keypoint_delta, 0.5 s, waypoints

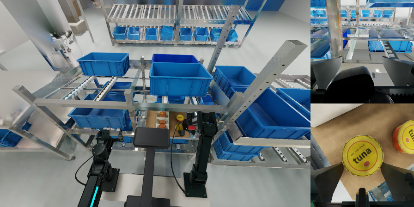R 233 947 514, -22 93 31, 52 -16 84, 69. L -267 692 371, 8 9 99, -100 1 8, 84. Camera 951, 0 76 65, 100 0 0

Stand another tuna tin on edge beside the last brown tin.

R443466522612504567528463531 L500500500
